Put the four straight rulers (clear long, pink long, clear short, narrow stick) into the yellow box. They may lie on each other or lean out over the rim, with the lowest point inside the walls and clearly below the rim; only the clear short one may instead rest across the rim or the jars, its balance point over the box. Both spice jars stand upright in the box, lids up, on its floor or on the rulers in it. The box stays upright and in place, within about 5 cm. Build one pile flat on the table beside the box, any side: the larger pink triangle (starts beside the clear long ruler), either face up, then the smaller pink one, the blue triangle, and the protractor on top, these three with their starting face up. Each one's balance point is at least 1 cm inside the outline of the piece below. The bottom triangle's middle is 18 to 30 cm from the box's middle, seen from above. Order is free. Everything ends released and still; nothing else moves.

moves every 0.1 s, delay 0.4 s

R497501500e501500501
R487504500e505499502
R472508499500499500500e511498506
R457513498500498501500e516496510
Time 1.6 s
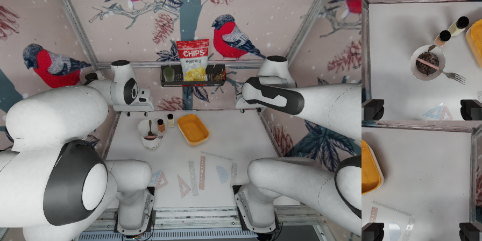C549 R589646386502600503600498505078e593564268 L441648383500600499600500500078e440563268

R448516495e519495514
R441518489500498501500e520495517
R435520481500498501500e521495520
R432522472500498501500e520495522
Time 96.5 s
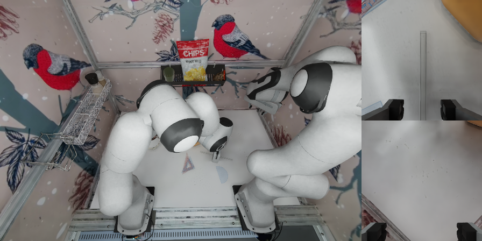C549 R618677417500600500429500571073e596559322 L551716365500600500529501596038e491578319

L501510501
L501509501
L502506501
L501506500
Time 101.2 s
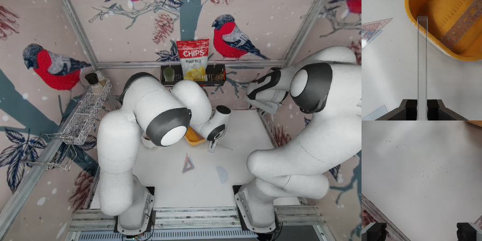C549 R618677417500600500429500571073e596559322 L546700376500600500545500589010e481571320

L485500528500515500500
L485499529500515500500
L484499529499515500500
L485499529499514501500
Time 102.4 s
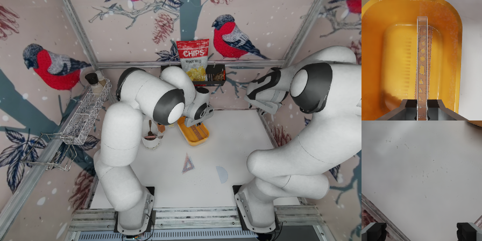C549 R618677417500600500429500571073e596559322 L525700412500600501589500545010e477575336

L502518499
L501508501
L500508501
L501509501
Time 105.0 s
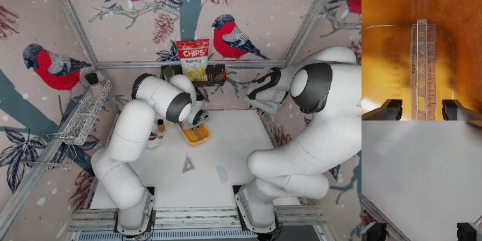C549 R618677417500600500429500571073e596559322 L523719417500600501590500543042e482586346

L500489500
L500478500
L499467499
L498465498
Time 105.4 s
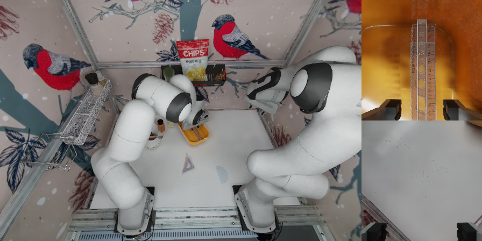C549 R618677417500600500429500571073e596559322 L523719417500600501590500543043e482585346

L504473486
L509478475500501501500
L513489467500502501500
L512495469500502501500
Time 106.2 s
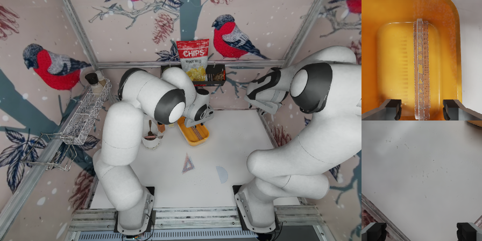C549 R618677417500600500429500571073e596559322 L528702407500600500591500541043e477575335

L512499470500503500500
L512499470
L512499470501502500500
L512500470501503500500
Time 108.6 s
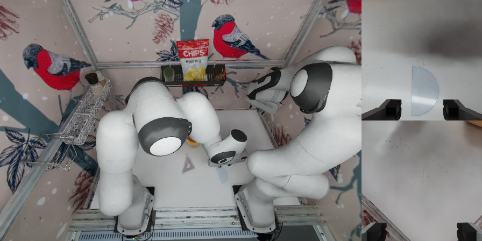C549 R618677417500600500429500571073e596559322 L560706337499600500599501517043e484571313

L502509497500501500500
L502506498
L501506498
L501508498
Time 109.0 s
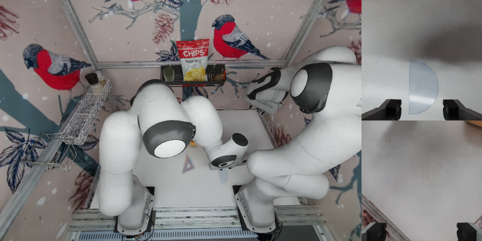C549 R618677417500600500429500571073e596559322 L560709336499600500599501517043e486573313

L501507498
L501503499
hold
hold
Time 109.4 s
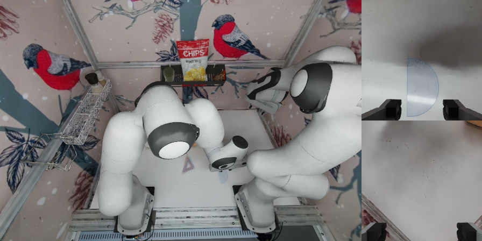C549 R618677417500600500429500571073e596559322 L560712335499600500599501516043e489574313

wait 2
L500506500500500499524
L501513500500500499524
L501519501500501500514
L502518501
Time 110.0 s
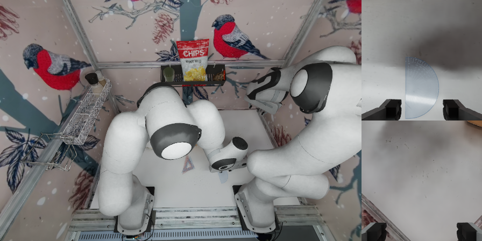C549 R618677417500600500429500571073e596559322 L561713335499600500599501517043e490576313

L502509501
L501507500
L501509500
L501511500
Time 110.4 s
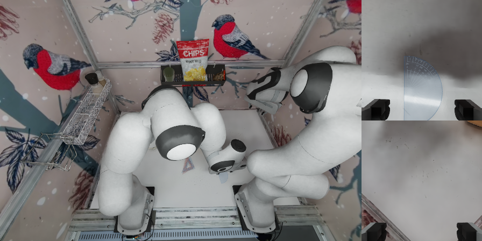C549 R618677417500600500429500571073e596559322 L561718335500600500599500516067e493578314

L501510501
L501506501
L501505500
L501506500
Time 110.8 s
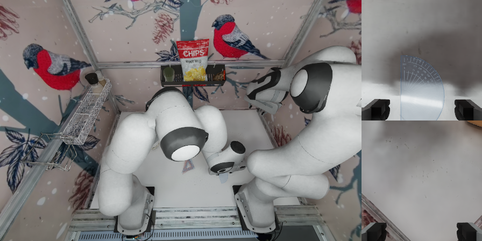C549 R618677417500600500429500571073e596559322 L561722335499600500599501516067e495580315

L501506500
L501505501
L501503501
L501503500
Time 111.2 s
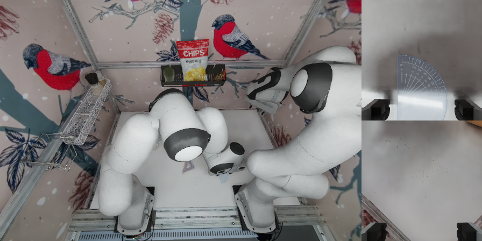C549 R618677417500600500429500571073e596559322 L561724335499600500599501516067e497582315

L501502500
L501502500
hold
hold
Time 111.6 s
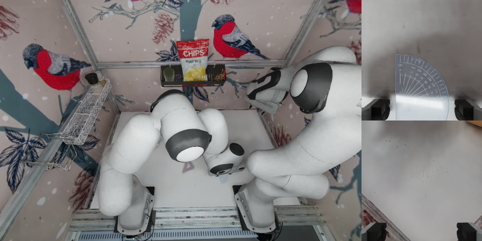C549 R618677417500600500429500571073e596559322 L561725335499600500599500516067e498583315

L501501500500500500495
L501501500500500500495
L500501500500500500495
L499501500500500500495
L499501500500500500495
L499501500500500500495
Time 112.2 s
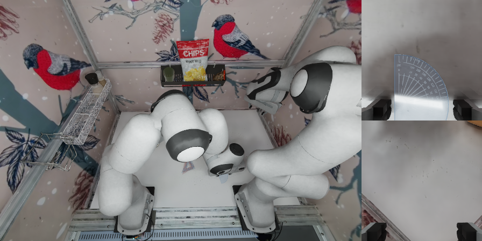C549 R618677417500600500429500571073e596559322 L561725335500600500599500516058e498583315

L499501500500500500495
L499501500500500500495
L499501500500500500495
L499493500500500500508
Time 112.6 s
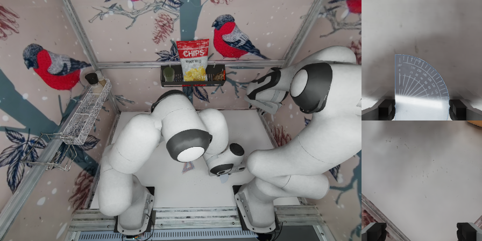C549 R618677417500600500429500571073e596559322 L561725335500600500599500516055e498583315

L498485499
L499472499
L501465500
L501477500
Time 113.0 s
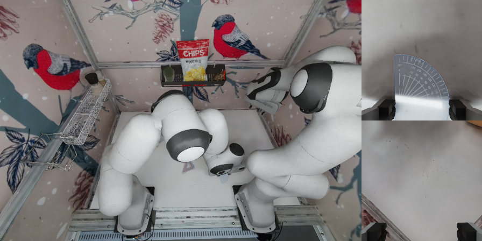C549 R618677417500600500429500571073e596559322 L561725335500600500599500516055e497582315

L500493500
hold
L502499501
L502496501
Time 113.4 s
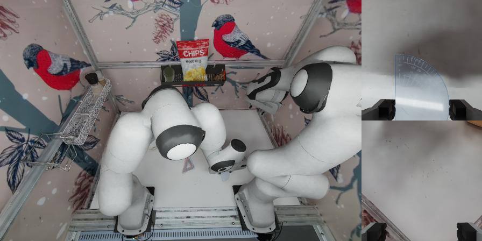C549 R618677417500600500429500571073e596559322 L561715335500600500599500516055e492577314

L501497500
hold
hold
hold
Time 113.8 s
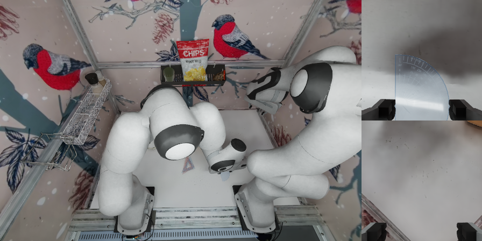C549 R618677417500600500429500571073e596559322 L561715335500600500599500516055e492577314

hold
hold
hold
L487500503500503500500
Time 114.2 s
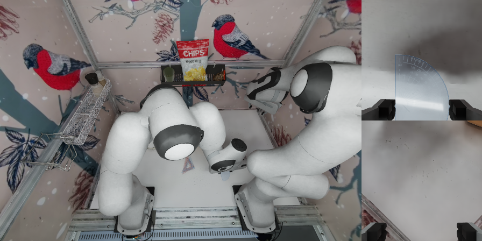C549 R618677417500600500429500571073e596559322 L561715335500600500599500516055e490576314

L474500507500506500500
L464499510500507500500
L466498509500507499500
L470499506500507499500
L469500506500507499500
L468500508500507500500
L468499508500507500500
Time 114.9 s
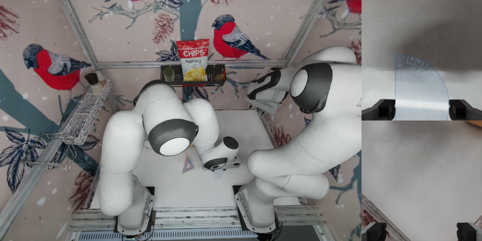C549 R618677417500600500429500571073e596559322 L549715338499600501600501507055e486573315

L469498507499507500500
L469499507499507499500
L469499508500507499500
L468500508500507499500
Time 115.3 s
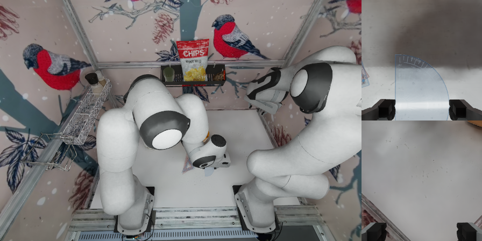C549 R618677417500600500429500571073e596559322 L536715342499600501600501496055e481570317

L469501506500507500500
L473501507500506499500
L482502505500504499500
L487506503500503500500
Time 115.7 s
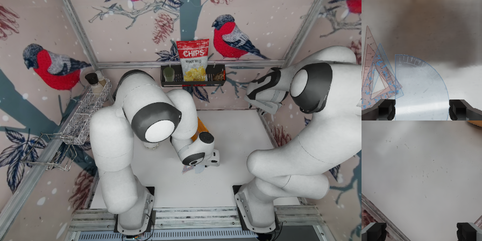C549 R618677417500600500429500571073e596559322 L525715344500600500599500487055e476567319

L491509501
L492511502500502500500
L493510502
L494507502500502499500
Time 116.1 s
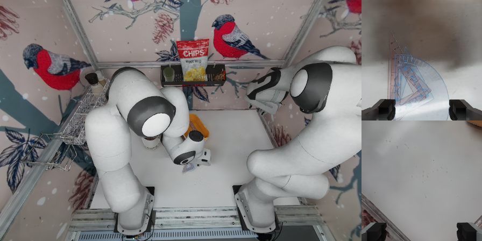C549 R618677417500600500429500571073e596559322 L515716347500600500598500480055e472567321

L496504501
L498505501
L500507500
L501509500
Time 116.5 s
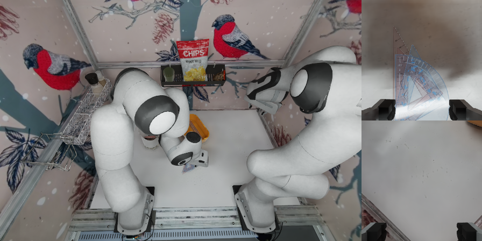C549 R618677417500600500429500571073e596559322 L512719347499600500598501478055e475568324

L501508500
L500503501
hold
hold
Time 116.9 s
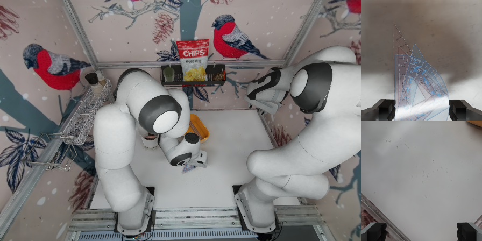C549 R618677417500600500429500571073e596559322 L511722347500600500597500477055e476570326

hold
hold
L500500500501500500514
L500500500501500500511
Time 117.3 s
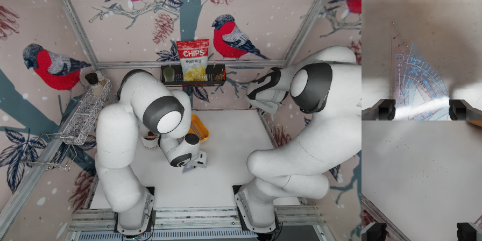C549 R618677417500600500429500571073e596559322 L511723347500600500597500477055e478571326

L500500499500500500507
hold
hold
hold
L501493499
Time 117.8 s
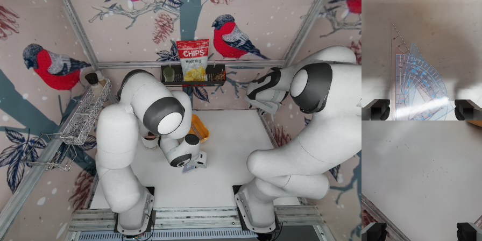C549 R618677417500600500429500571073e596559322 L511723347500600501597500477067e478571326

L500486501
L510468508
L519457514
L528453522
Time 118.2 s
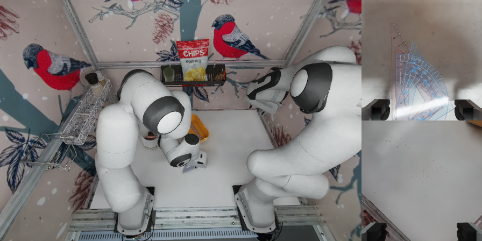C549 R618677417500600500429500571073e596559322 L511722347500600500597500477067e475569325

L528458526
L515459528
L501454529
L485463526
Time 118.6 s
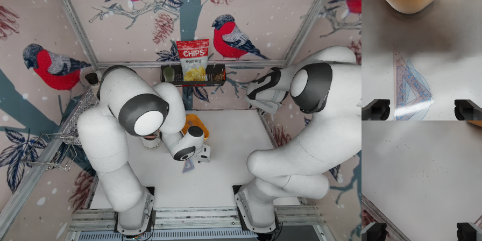C549 R618677417500600500429500571073e596559322 L517708352501600501597500477067e466564319

L480478524
L486496515
L485499516
L480498519500502500500
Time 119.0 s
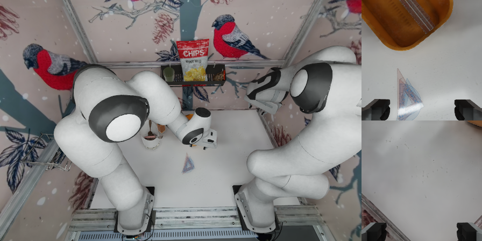C549 R618677417500600500429500571073e596559322 L520688364500600501597500477067e455559312

L471498526
L471499526500502500500
L475500522
L474500523500502500500
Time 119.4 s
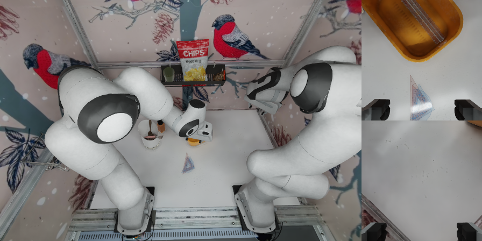C549 R618677417500600500429500571073e596559322 L515687370500600500597500477067e451558311

L473500525
L473501525500502500500
L474501524
L474501524500502501500
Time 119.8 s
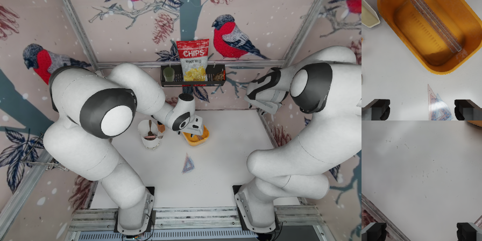C549 R618677417500600500429500571073e596559322 L503686380500600500597500474067e449558312

L474500525
L474501525
L474501525500502500500
L474501524
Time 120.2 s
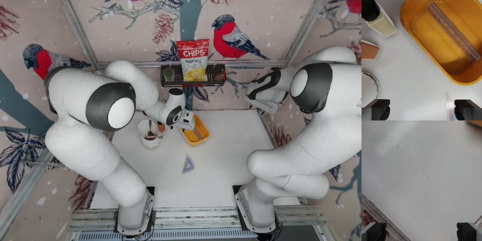C549 R618677417500600500429500571073e596559322 L490686391500600500596500472067e447558315

L474501524
L473501525500502500500
L485501515
L487501513
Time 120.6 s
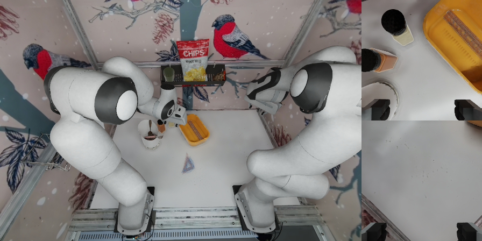C549 R618677417500600500429500571073e596559322 L480686401500600500595500470067e447559318

L488501512
L482501517
L489501510
L494502507500501500500
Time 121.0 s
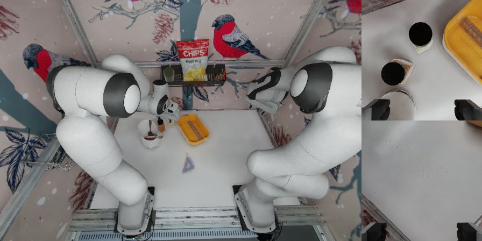C549 R618677417500600500429500571073e596559322 L472686408500600500595500469067e447560322

L494503507
L491503509
L492503507
L494502506
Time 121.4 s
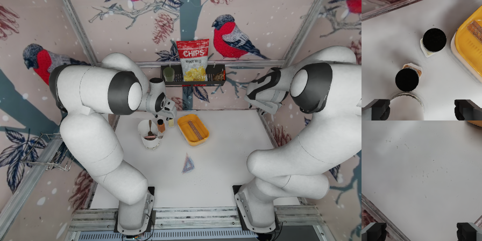C549 R618677417500600500429500571073e596559322 L467686412500600500595500468067e447561324

L494502506
L494502507
L495503506
L496502504
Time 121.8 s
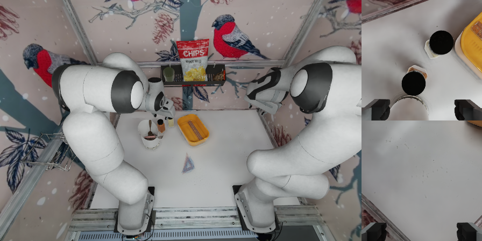C549 R618677417500600500429500571073e596559322 L464687414500600500595500468067e448561326

L498501502
hold
hold
L499513502
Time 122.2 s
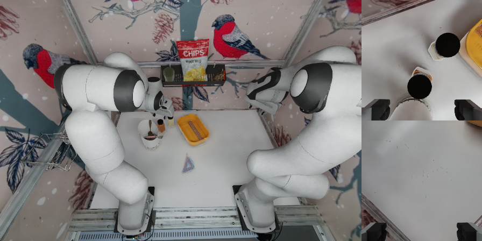C549 R618677417500600500429500571073e596559322 L462688416500600500595500468067e448562327

L498523503
L499524503500501500500
L501517503
L501511501
L499513500
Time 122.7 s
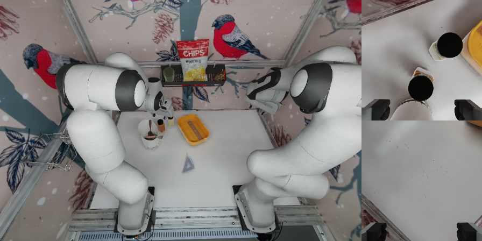C549 R618677417500600500429500571073e596559322 L462692417500600500595500468067e449563329

L499513500
L500509501
L500504501
L500505501
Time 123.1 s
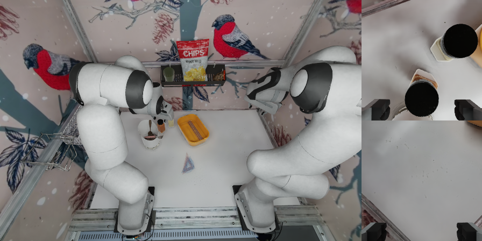C549 R618677417500600500429500571073e596559322 L462698417500600500594500467067e452565335

L501506501
L500509501
L500508501
L500504501
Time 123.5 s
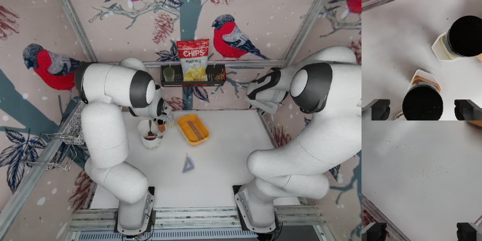C549 R618677417500600500429500571073e596559322 L462701417500600500594500467067e453567337

hold
hold
hold
hold
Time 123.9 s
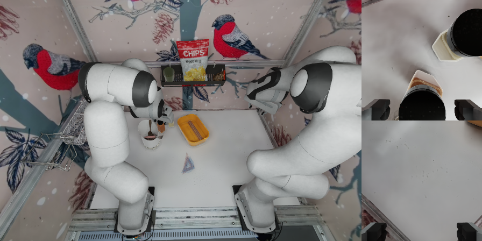C549 R618677417500600500429500571073e596559322 L462703417500600500594500467067e454568339

L500500500500500500495
L500500500500500500495
L500500500500500500490
L500500500500500500490
L500500500500500500490
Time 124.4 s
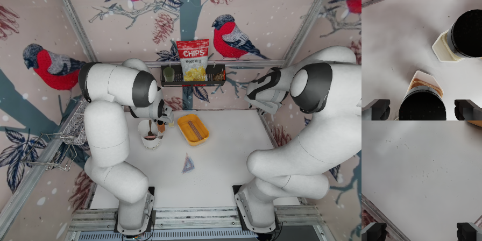C549 R618677417500600500429500571073e596559322 L462703417500600500594500467064e454568339

L500500500500500500490
L500500500500500500490
L500500500500500500490
L500500500500500500495
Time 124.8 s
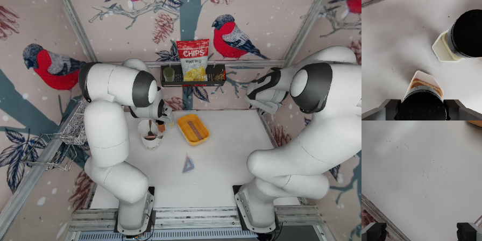C549 R618677417500600500429500571073e596559322 L462703417500600500594500467044e454568339

L500500500500500500495
L500488500500500501495
L501475500500500501505
L504461498
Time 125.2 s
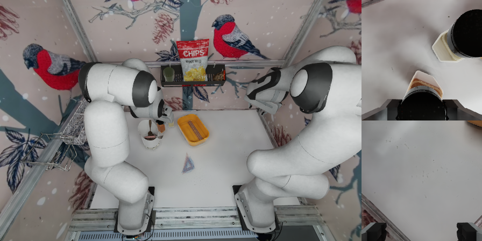C549 R618677417500600500429500571073e596559322 L462703417500600500594500467041e454568338

L506458496
L509462494
L512464494
L508479496
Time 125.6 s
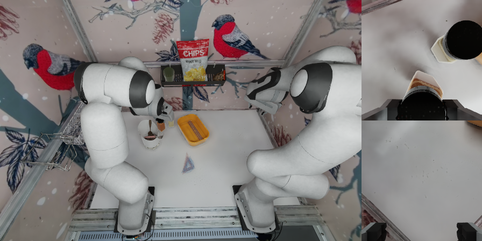C549 R618677417500600500429500571073e596559322 L463695418500600501594500467041e452565333

L502493498
L498503500
hold
L500498500
